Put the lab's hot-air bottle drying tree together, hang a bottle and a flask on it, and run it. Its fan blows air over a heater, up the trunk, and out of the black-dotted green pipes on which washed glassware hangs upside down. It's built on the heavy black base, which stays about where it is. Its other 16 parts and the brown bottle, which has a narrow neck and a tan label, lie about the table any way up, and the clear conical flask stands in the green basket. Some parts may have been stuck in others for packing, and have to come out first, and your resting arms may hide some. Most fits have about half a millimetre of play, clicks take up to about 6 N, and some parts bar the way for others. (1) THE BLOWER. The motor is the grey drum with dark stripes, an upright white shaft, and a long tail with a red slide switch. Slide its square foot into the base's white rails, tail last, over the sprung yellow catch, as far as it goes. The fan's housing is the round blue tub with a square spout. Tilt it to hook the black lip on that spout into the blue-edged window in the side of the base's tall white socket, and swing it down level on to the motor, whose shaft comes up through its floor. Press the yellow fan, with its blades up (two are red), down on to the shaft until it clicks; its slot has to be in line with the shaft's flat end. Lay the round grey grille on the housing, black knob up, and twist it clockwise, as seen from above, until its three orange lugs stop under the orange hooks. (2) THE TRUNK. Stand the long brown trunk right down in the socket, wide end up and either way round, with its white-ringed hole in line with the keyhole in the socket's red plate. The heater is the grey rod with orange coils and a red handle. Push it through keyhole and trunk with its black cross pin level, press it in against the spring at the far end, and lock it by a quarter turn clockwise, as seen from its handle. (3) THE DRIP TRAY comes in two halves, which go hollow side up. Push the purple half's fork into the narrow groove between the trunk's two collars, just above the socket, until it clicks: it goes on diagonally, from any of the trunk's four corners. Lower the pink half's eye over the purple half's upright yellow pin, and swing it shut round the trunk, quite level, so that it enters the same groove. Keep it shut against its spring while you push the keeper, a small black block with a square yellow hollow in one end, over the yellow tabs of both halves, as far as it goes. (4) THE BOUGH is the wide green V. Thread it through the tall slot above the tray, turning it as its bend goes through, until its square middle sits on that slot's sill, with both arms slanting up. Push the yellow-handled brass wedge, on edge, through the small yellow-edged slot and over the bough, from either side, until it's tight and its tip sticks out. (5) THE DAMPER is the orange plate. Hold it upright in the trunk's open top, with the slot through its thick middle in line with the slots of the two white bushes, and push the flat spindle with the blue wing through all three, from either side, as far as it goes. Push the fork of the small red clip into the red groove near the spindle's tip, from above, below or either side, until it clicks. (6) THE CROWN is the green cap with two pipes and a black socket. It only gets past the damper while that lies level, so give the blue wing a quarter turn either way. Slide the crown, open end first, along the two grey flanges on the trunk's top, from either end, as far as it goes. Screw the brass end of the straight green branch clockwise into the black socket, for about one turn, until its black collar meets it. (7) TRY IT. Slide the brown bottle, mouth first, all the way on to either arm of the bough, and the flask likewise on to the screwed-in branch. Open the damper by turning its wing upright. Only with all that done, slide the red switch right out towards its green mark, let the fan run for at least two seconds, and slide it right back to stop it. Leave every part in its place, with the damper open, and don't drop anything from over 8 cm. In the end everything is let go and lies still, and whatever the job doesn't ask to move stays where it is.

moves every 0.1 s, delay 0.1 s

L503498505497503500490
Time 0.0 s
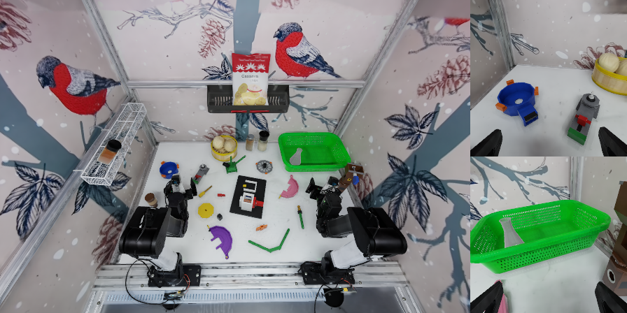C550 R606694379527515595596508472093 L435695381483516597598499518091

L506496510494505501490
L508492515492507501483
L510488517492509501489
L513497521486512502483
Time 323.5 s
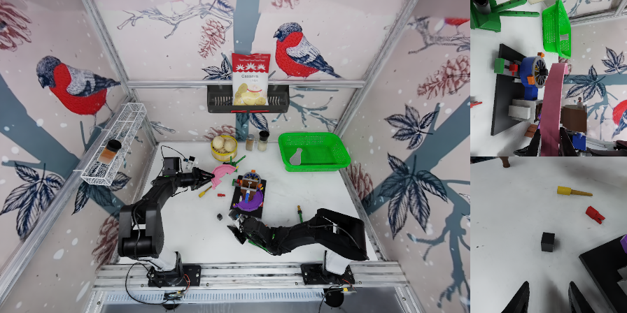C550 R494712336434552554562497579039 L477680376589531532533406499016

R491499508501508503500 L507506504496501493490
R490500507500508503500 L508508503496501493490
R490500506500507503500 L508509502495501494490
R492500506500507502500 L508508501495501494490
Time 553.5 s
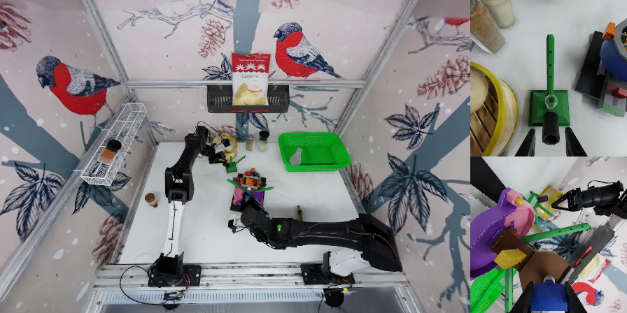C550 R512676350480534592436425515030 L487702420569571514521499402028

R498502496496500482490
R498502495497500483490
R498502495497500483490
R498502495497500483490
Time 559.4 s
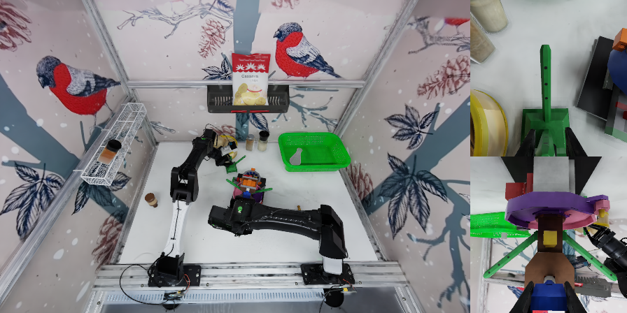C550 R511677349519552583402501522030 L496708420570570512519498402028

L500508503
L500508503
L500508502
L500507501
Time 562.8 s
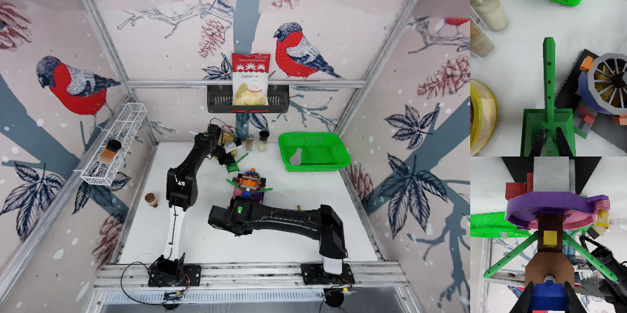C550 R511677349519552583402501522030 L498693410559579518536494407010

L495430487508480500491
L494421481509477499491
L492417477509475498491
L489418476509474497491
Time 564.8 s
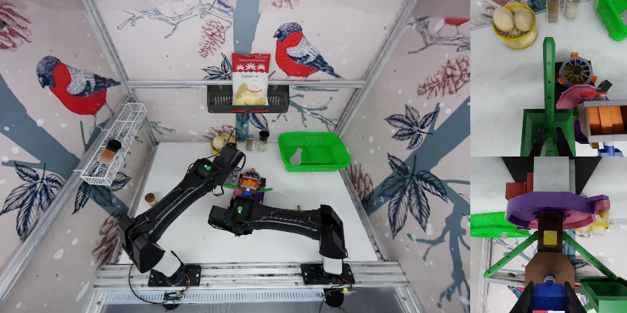C550 R511677349519552583402501522029 L494661368514578561597502476010

L500479508511496495491
L501479507510497496491
L501483506510497496491
L502484506510497496491
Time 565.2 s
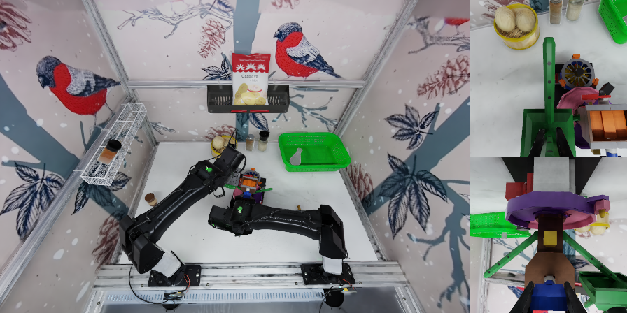C550 R511677349519552583402501522029 L495663368514577562597501477010

L501484506509497496491
L501479506510498496491
L500475507510498496491
L500476506509498496491
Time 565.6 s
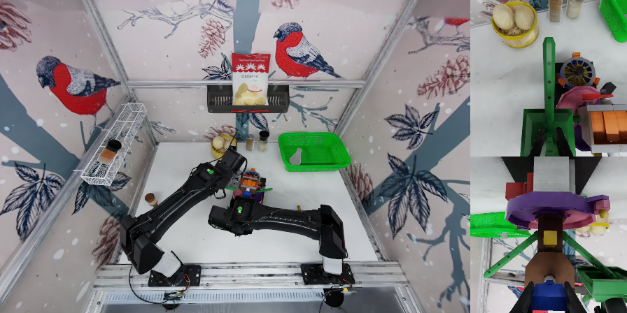C550 R511677349519552583402501522029 L495664368514577563597501477010

L500475506509498496491
L499476506509498496491
L499477506508498497491
L499482505506498498491
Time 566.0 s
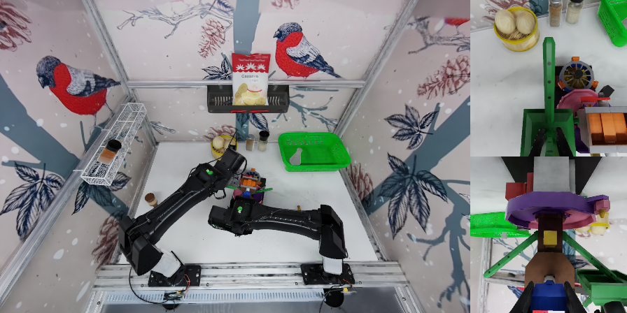C550 R511677349519552583402501522029 L495660368515573567598500478010

L501489504504499499491
L501494502
L501498501
hold
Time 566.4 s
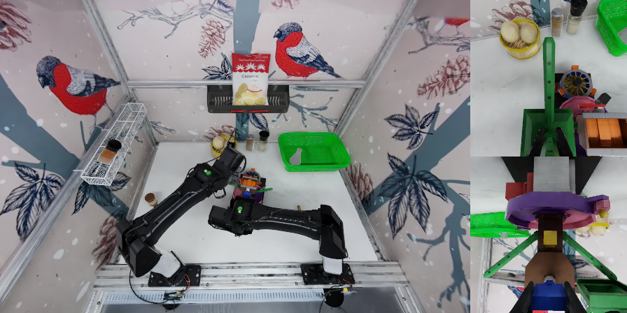C550 R511677349519552583402501522029 L495658369515571569598500479010

hold
hold
hold
hold
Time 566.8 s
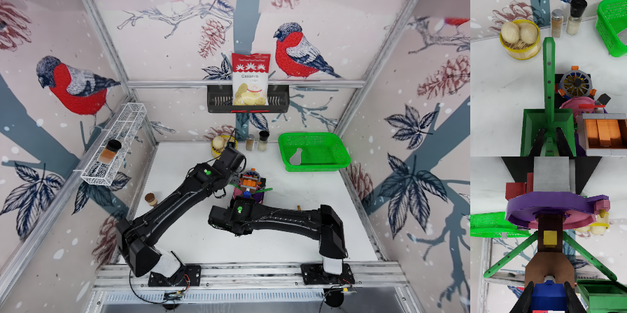C550 R511677349519552583402501522029 L495658369515571569598500479010

hold
L502503498
L504504497
L505505496500501501491
L505506497
L504506498
L504507499
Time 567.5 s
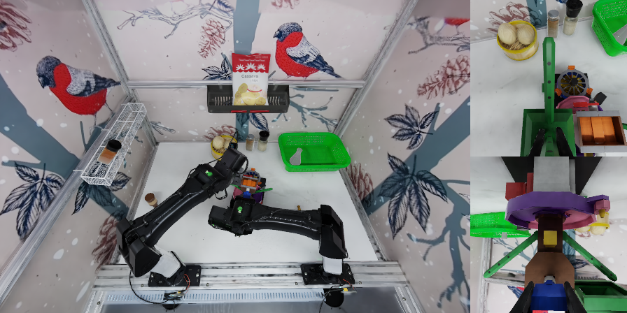C550 R511677349519552583402501522029 L498658368516570569597500477010

L504507499
L503507500
L502508501
L501508502
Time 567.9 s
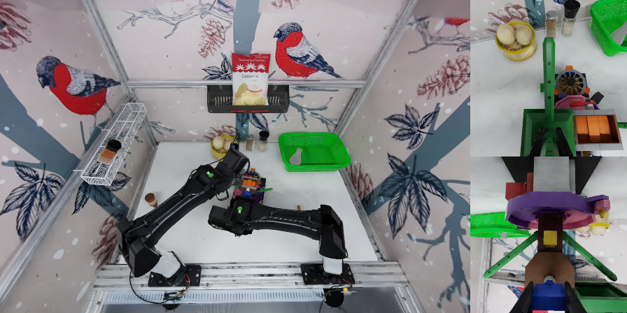C550 R511677349519552583402501522029 L498657367516570570597500477010

L500508502
L501508502
L501508502
L501508502
L501507501
L500505500
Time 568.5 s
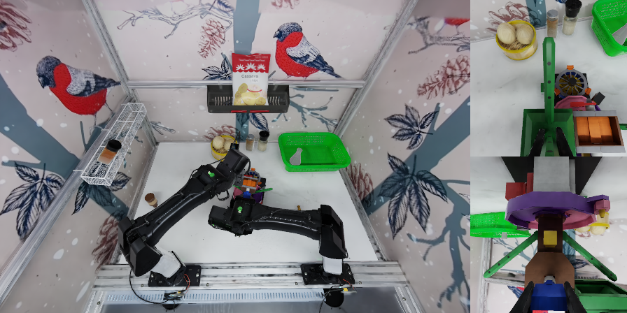C550 R511677349519552583402501522029 L499659368515570569598500478010

L499503500
L499502499
L499502499
L499502499
L499502499
L499502499
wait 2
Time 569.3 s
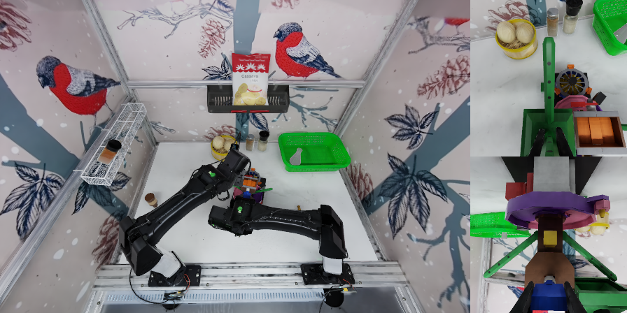C550 R511677349519552583402501522029 L498659368515571569598501478010

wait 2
L500499500
L501498500
L501498500
L502498500
L502498500
L501498500
L501498500
L501498500
L501498500
L501498500
L500497501
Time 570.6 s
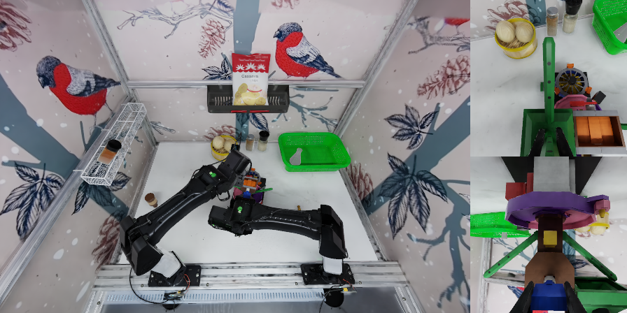C550 R511677349519552583402501522029 L499659368515571569598501478010

L500498500
hold
hold
hold
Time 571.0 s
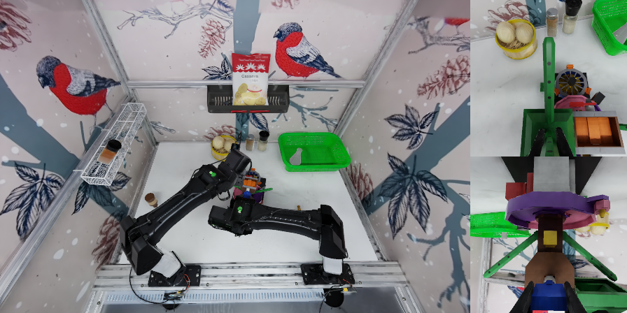C550 R511677349519552583402501522029 L499659368515571569598501478010

L501500500
L502501500
L503501500
L503500500
L503499500
L504499499
L503500500
